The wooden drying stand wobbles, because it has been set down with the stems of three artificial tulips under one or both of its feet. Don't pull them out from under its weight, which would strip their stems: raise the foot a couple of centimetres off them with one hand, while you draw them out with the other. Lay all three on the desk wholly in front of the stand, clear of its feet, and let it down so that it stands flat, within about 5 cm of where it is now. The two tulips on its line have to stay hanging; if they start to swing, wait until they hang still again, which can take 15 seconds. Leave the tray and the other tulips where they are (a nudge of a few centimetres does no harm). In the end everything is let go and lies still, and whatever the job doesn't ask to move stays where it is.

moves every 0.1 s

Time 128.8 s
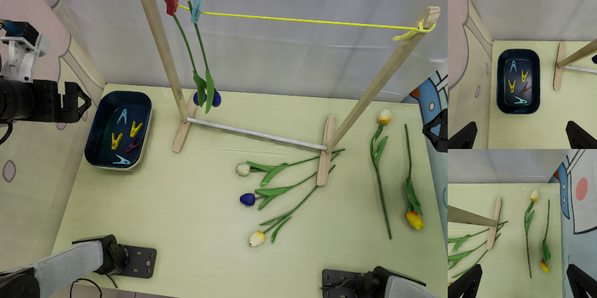C568 R593609298504588548599501489095 L417606318504586550599501490095

R494497500504501499460 L508505495499502500461
R487495499507501499460 L516509490499504500461
R480490499513502498468 L526515482499506500480
R478484501518503497488 L532514477500508500500
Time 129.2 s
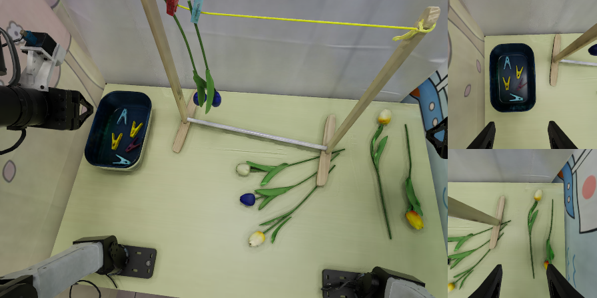C568 R588610296504586551600501491047 L423611315507588547599500484057

R479481503520504497494 L531512476500507500500
R482480507521506497500 L530512478500506500500
R484480510521507498500 L530515480500505500500
R486480511521507498500 L529517480499505500500
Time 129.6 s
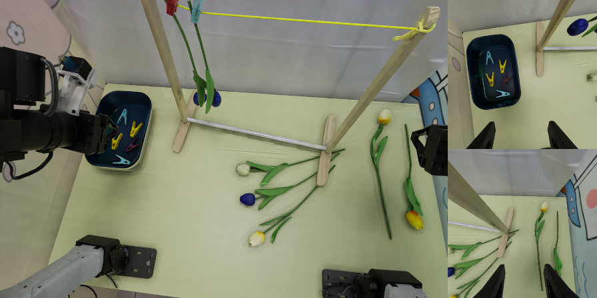C568 R579607295506577564600500492044 L435617307512589544596501472057

R487479511522508498500 L528516480500504500500
R488477511523508498500 L528516480500504500500
R489477511523509498500 L528516481500504500500
R491475512524509498500 L528516481500503501500
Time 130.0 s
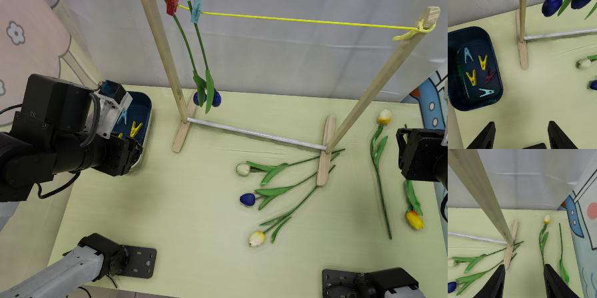C568 R572605296509565575600497491044 L445623300516590541593501462057

R491474513524510498500 L528516482500503501500
R493474512524510498500 L526517482500502500500
R493472512524510499500 L525517482500502500500
R495472512524510499500 L526517482500502500500
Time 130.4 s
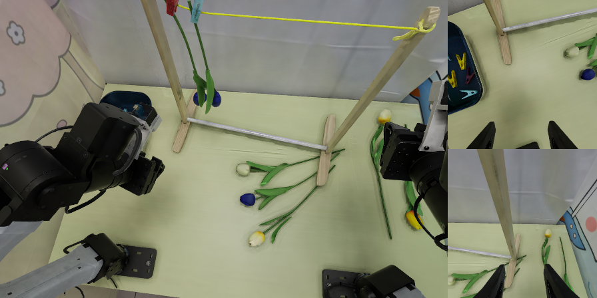C568 R566603298513551585599494488044 L456630293518591537589501454057

R495471511524509500500 L527516483500502500500
R495471511525509500500 L527517483500502500500
R495470511525508500500 L528519484500502501500
R495470510525508500500 L528520484500503501500
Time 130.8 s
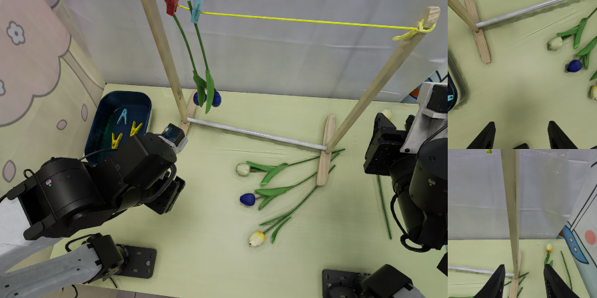C568 R562600301517535592598494484044 L466636285521592534584501446057

R496469510525508499500 L529521484500503501500
R496468510525507499500 L529521484500503501500
R496467509524507499500 L529520484500503501500
R498468507522506500500 L529520484500503500500
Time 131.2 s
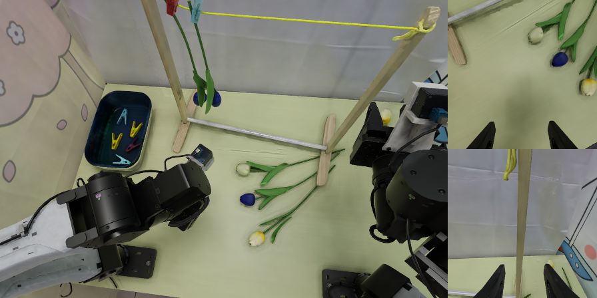C568 R559597305522518596598492479044 L476643279522593531579502439057

R499470505519505501500 L530520484500503500500
R500474504517504501500 L529520484500504500500
R500479502513503502500 L530521484500504501500
R500483500509502502500 L530522483500505501500
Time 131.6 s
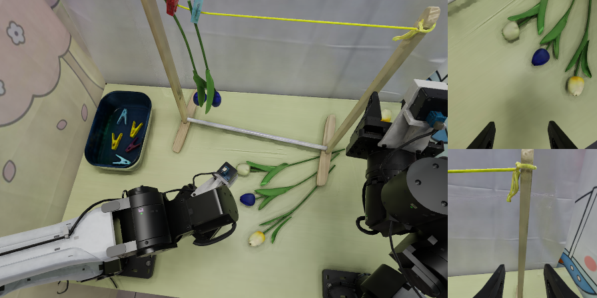C568 R559594306524507597597493476044 L485649273523593528575501434057

R501485499507502503500 L530521483500505501500
R501488499505501503500 L530521482500505501500
R501490499504501502500 L530522482500505501500
R500492499504501502500 L530520482500505501500
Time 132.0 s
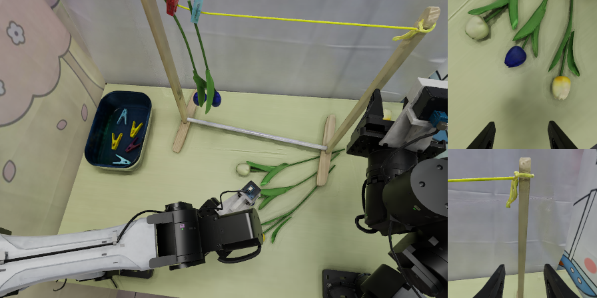C568 R559592306525504597597494475044 L495657267523594524569502428057

R500491499504501502500 L531518483501505500500
R500492499504501502500 L530513485501505499500
R500493499503500502500 L529508487501504498500
R500493499503500502500 L525505490500503498500
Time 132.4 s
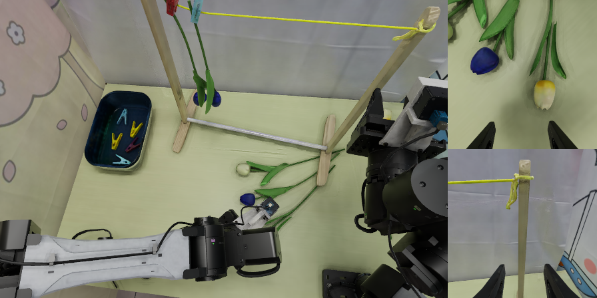C568 R559592307525504597597494475044 L504665261523595522563503422057

R500493499503500502500 L520504492
R500493499503500502500 L516503493500502499500
R500493499503500502500 L513503493
R500493499503500502500 L512502494500502500500
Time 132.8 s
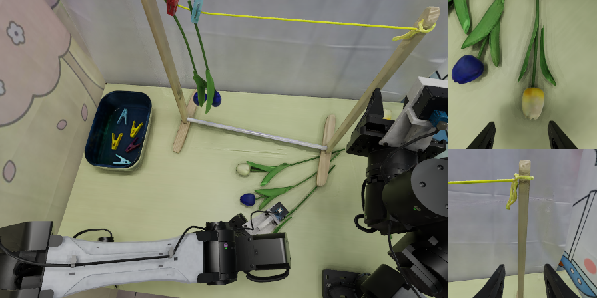C568 R559592307525503597597494475044 L508667259524595521561502421057

R500493499503500502500 L511501494
R500493499503500502500 L510501494
R500495499 L510502493500502500500
R500496499 L508502494
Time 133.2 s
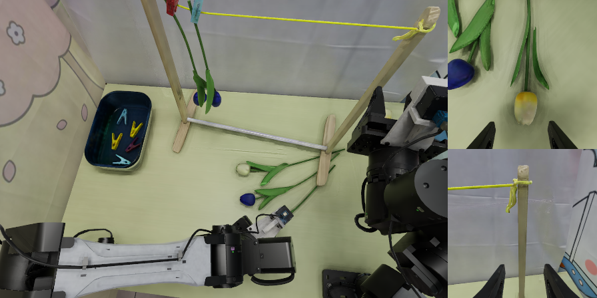C568 R559590307525502597597496475044 L510669257524595521560502420057

R500497499 L506500496
R500498499 L504498497
R500498499 L504497497
R500498499 L503497497
L503498497
R501499499 L503498498
L503498498
L502498498
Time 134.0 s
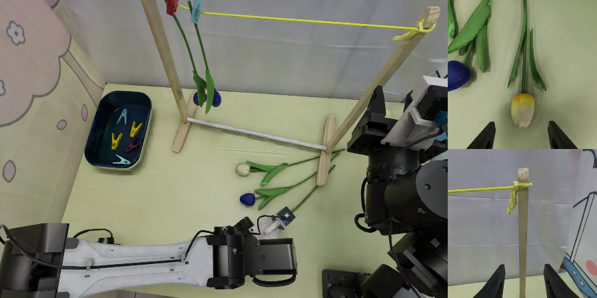C568 R559590306525501597597496475044 L511669257525595521560502420057

L502498498
L502498498
L502498498
L502498498
L501499498
hold
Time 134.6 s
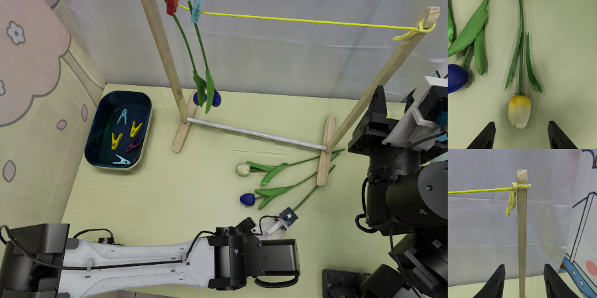C568 R559590306525501597597497475044 L512668257526594521559501419057

L498501499
L498501500
L498501500
hold
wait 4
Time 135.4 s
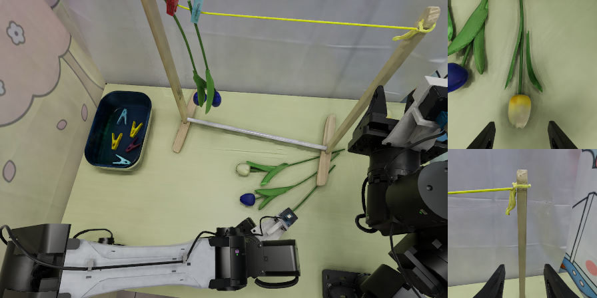C568 R559590306525501597597497475044 L512668257525595521559502420057

hold
hold
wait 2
R502500512
R505499525
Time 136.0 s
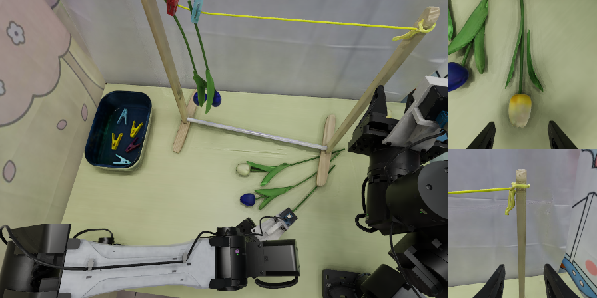C568 R559590306525501597597497475044 L512668257525595521560502420057

R506499534
R502495535
R496490526502495502500
R495485517503495502494
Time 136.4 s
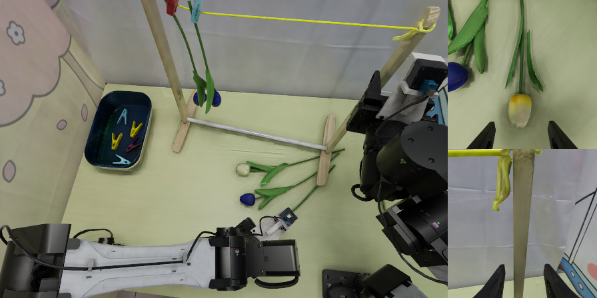C568 R562595317529506596596493472043 L512668257525595521560502420056

R496480510505496503494
R497482508505497503460
R497487506504497502461
R497489504503498502482
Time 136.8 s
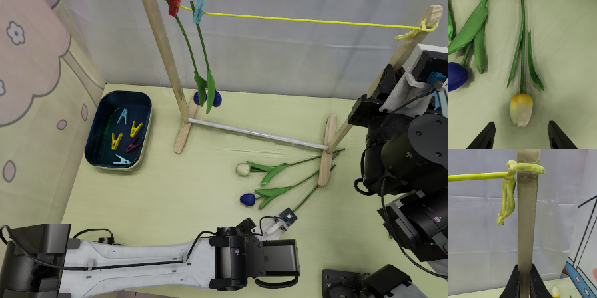C568 R562592319527504596596495473012 L512668257525595521560502420056

R497490502502498501489
R497490502502498501489
R497490502502498501489
R497487502
R497485501
R496481500502498501490
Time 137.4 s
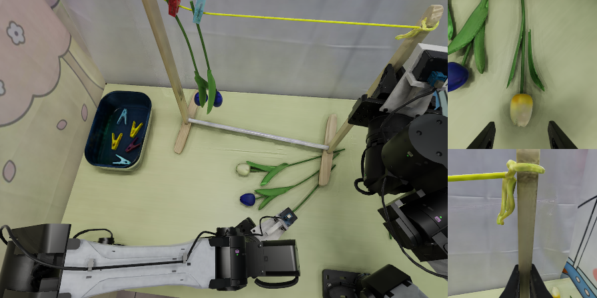C568 R562592319527504596596495473012 L512668257525595521560502420056

R496478500502498501490
R497475499502498501490
R498474499503499502490
R498475498503499503490
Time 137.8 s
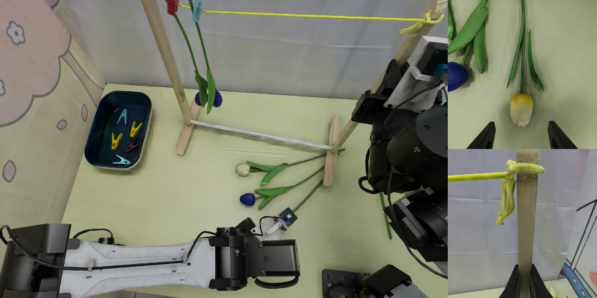C568 R562589319527505596596493473012 L512668257525595521560502420056

R498476498504499503490
R497478498504498504490
R497480499505498504490
R497481499505498504490
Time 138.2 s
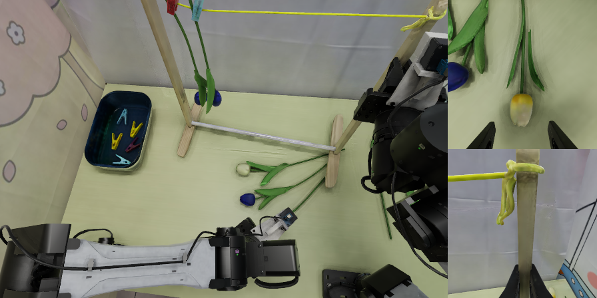C568 R562588319527505596596492473012 L512668257525595521560502420056

R496481499505498504490
R497481499505498504490
R497481499505498504490
R497481499505498504490
R497481499505498504490
R497481499505498504490
R497483499505499504490
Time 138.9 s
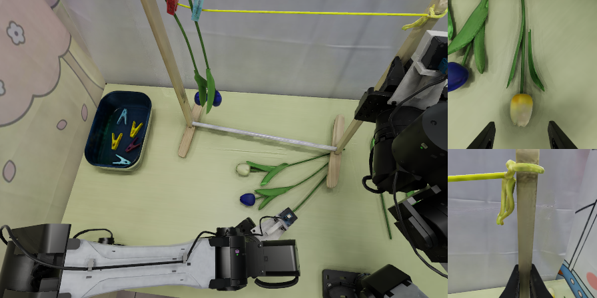C568 R563588319527505596596492473012 L512668257525595521560502420056

R497484499505499505490
R497484500505499505490
R497484500505499505490
R497485500505498505490
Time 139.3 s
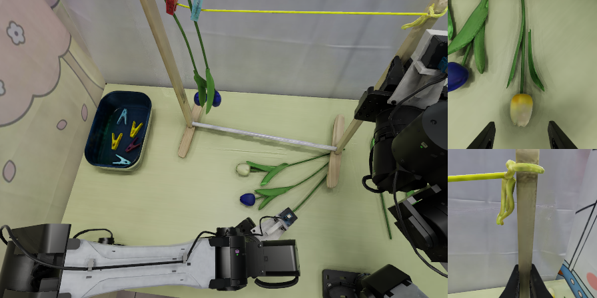C568 R562587319527505596596492474012 L512668257525595521560502420056

R497485499505498505490
R497485499505499505490
R498485499505499505490
R498485499505499505490
R498485499505499505490
R498485499505499505490
R498485499505499505490
R497485499505498505490
R497485499505498505490
R498486499505499505490
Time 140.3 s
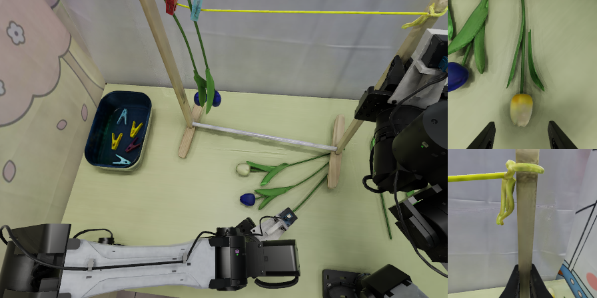C568 R562587319527506596596491474012 L512668257525595521560502420056

R498486499505499505490
R498486499505499505490
R498486499505499505490 L500508501
R498486499505499505490 L500517503500501500500
R498486499505499505490 L500528504
R499487500505499505490 L499536505
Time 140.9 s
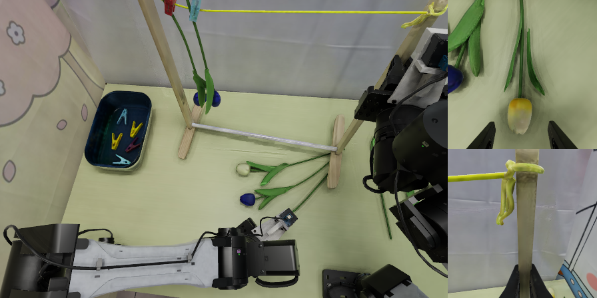C568 R562587319527506596596491474012 L512672257525595521559502420056

R500488500506500505490 L499532504
R500488500506499505490 L500523503
R500488500506499505490 L501511503500501499495
R500488500506500505490 L500507503500501499495
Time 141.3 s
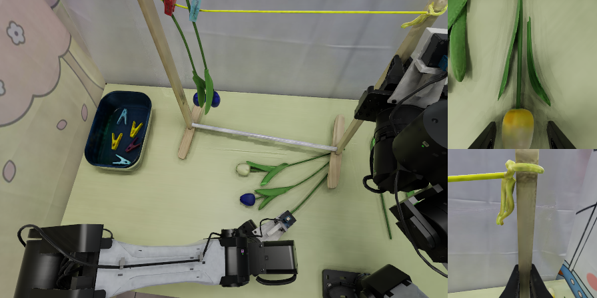C568 R562587319526506596596491474012 L513678257525594521559502419053

R500488499506500505490 L497506503500501501494
R500488499506500505490 L495507503499501502494
R500488500506499505490 L494507503499501502494
R499488500506499505490 L494507503499501502494
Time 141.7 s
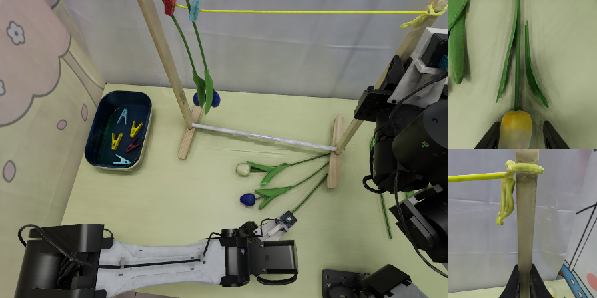C568 R562587319526506596596491474012 L514678257526594521559502419045

R500488500505500505490 L494507503499501502494
R500488499506500505490 L494507503499501502494
R500488500506500505490 L494507503499500502494
R500488500506499505490 L494507503499500502494
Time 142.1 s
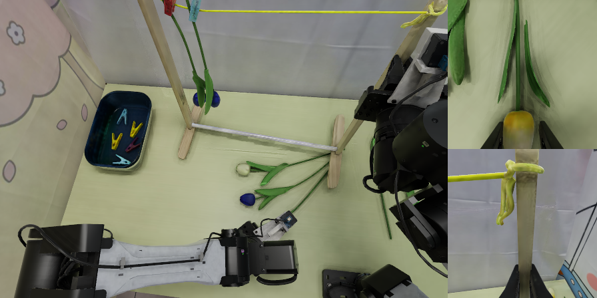C568 R562587319526506596596491474012 L514678257526594521558502419037

R499488500506499505490 L494507503499500502494
R500488499505500505490 L494507503499500502494
R500488499505500505490 L494507503499500502494
R500488499506500505490 L494507503499500502494
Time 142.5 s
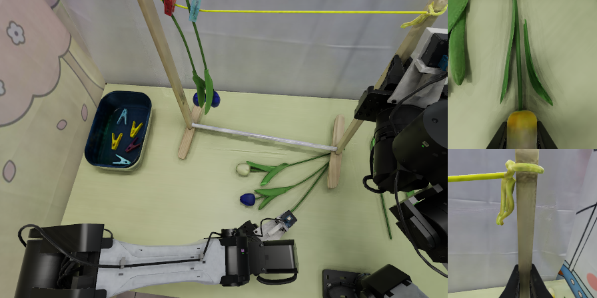C568 R562587319526506596596491474012 L514678257526594521559502419031

R500488500506499505490 L494507502499501502494
R499488500506499505490 L493506501499501502495
R500488500506499505490 L493506500499501503495
R500488499506500505490 L485501496499504504507
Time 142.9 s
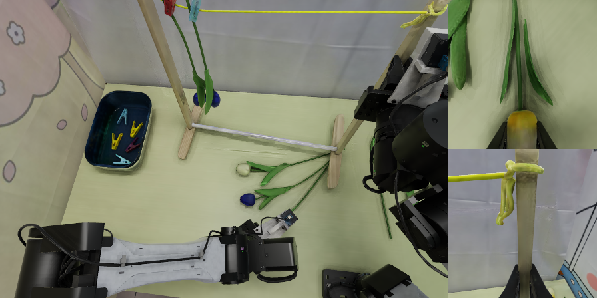C568 R562587319526506596596491474012 L515678258528594521558501419030

R500488499505500505490 L478496492498507505500
R500488500505500505490 L465496486498512505500
R500488500506499505490 L454496481498517505500
R499488499506499505490 L456496480498518503500
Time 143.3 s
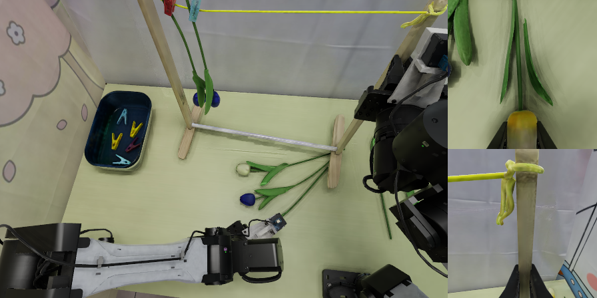C568 R562587319526506596596491474012 L505678256526595518551502414030

R500488499505500505490 L459496478499520502500
R500488499505500505490 L464496476499520501500
R500488499506500505490 L467496476499520500500
R500488500506499505490 L477496483499515500500
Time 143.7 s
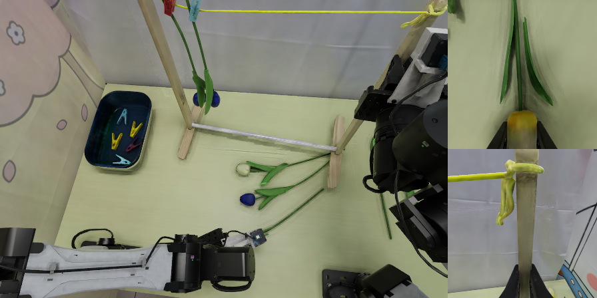C568 R562587319526506596596491474012 L493678250527595513535503406030

R499488500506499505490 L482495486499513500500
R500488499506499505490 L484495487499511499500
R500488499505500505490 L483495486498511499500
R500488499505500505490 L485495486498510499500
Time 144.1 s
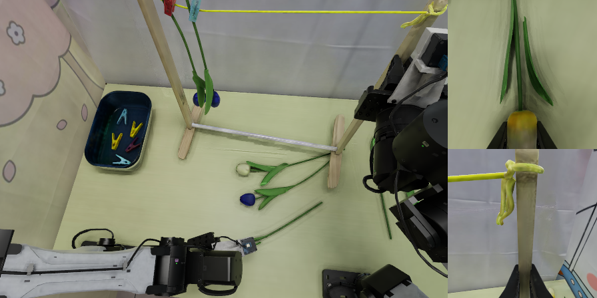C568 R562587319526506596596491474012 L488678248528595510527503404030

R500488499506500505490 L488495488499509499500
R500488499506499505490 L491496490499507499500
R499488500505499505490 L493498491499506499500
R500488499506499505490 L494500492499505498500
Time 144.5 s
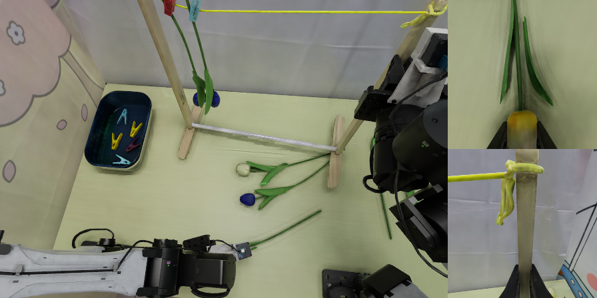C568 R562587319526506596596491474012 L486678247529595509522503402030

R500488499506500505490 L495500493499505498500
R500488499505500505490 L496502493499504498500
R500488499505500505490 L497504493499503499500
R500488499506499505490 L496504493499503499527
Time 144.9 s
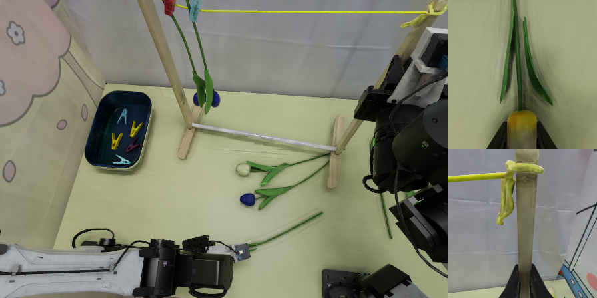C568 R562587319526506596596491474012 L485678246531595509521502402030

R499488500506499505490 L495504494499503500527
R500488500505499505490 L496502495499502500515
R500488499505500505490 L501498495
R500488499506500505490 L502497495498502498500
R500488499506500505490 L502497495499502498500
R500488500505499505490 L502497495
R499488499506499505490 L502497495
R500488499506499505490 L502497495
R500488499505500505490 L502497495
R500488499505500505490 L502497495
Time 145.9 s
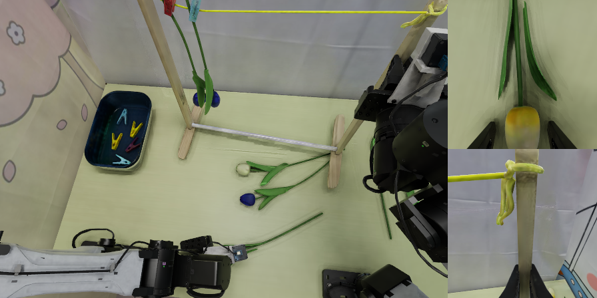C568 R562587319526506596596491474012 L484680246529595509520503402056

R500488499505500505490 L502497495
R500488500506499505490 L502497496
R499488500506499505490 L501497498
R500488499505500505490 L501498498
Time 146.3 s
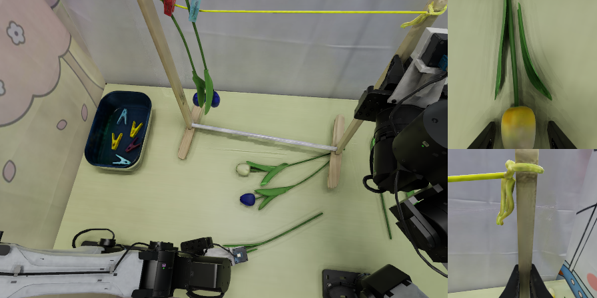C568 R562587319526506596596491474012 L484680245530595508518502402056

R500488499505500505490 L501498499
R500488499505500505490 L501498499
R500488499505500505490 L501498499
R500489500505500505490 L501498499
R500489500505500505490 L501498499
R500489500505499505490 L500498499
R500489499505499505490
R500489499505500505490
R501489499505500505490
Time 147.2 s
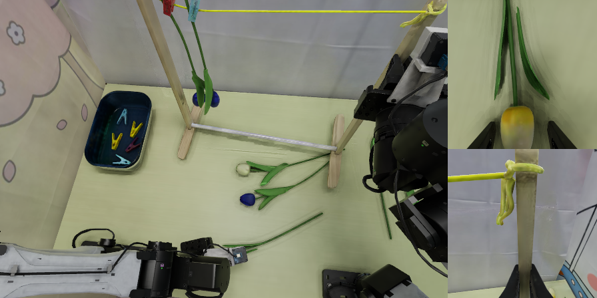C568 R562586319526506596596491474012 L484679245531595508518502402056

R501489499505500505490
R501489499505500505490
R501489499505500505490
R501489499505500505490
R501489499505500505490
R501489499505500505490
R501489499505500505490
R501489499505500504490
R501491499504500503490
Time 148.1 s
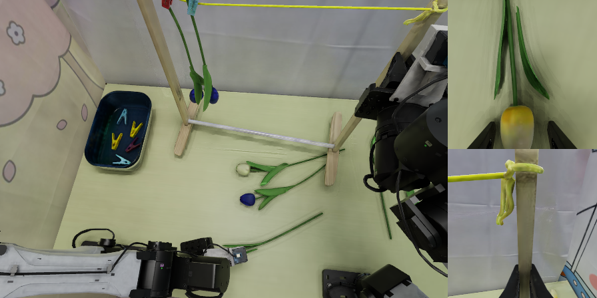C568 R562585319526504596596494474012 L484679245531595507518502402056

R501494499503500502490
R501496499
R501496499
R501497499
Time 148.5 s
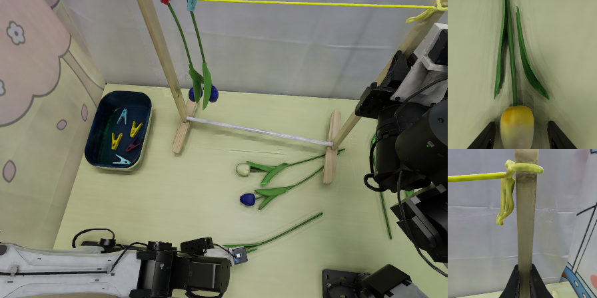C568 R562585319526504596596495474012 L484679245531595507518502402056

R501497499
R500497499
R501497499 L500487500
R501497499 L500473500
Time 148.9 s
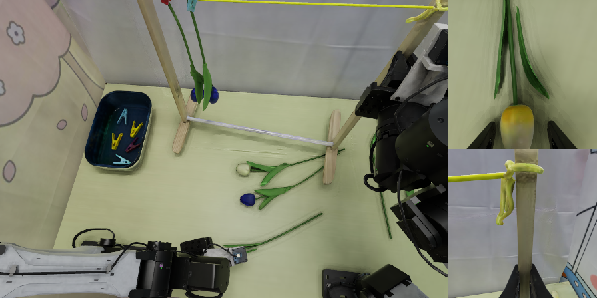C568 R562585319526504596596495474012 L484678245531595508518502402056

R501497499 L506463508
R501497499 L514460517499501500500
R501497499 L517472528
R501497499 L517485536500503503500
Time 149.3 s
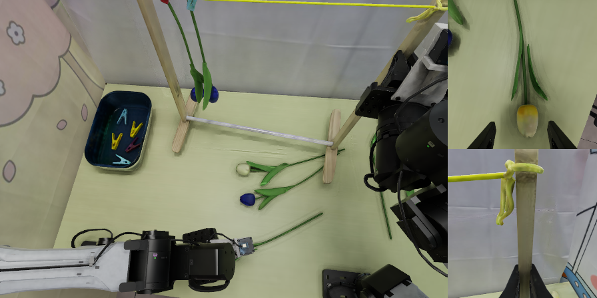C568 R562584319526503596596496474012 L489667250534594507520501402056

R500498499 L516495534500505504500
L519497533500507503500
L524495534500507501500
L526495534500506500500
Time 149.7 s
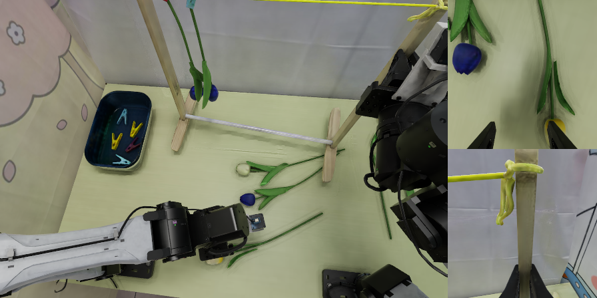C568 R562584319526503597596496474012 L494667262530595507518501402056

L526498534500506499500
L525500532500506499500
L524500530500505498500
L523499526500505498500
